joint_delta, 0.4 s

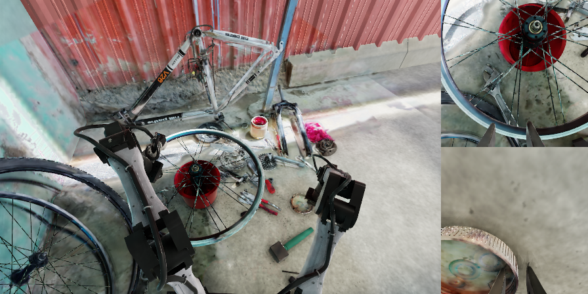R joints -26 146 103 -49 1 4, 406 -330 19, -2 1 -100, -50 -87 0, 19. L joints 34 102 109 -80 19 53, 345 296 355, 41 -11 -91, -36 -93 -5, 28. Camera -64 49 924, 68 4 -73, 3 -100 -3

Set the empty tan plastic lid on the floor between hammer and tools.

R500486538441499500501 L500500500500500500501
